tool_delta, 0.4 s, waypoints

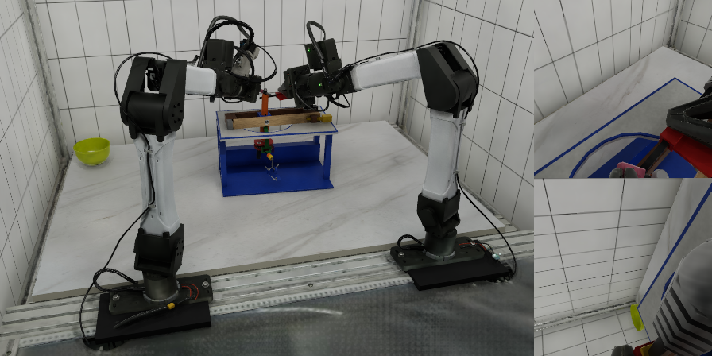R 41 425 1249, -58 34 74, 20 94 -27, 0. L -27 414 1227, 51 33 80, 84 0 -54, 0. Camera 685, 0 49 87, 100 0 0

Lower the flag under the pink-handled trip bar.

R501503501499502499500 L497497506500498499500
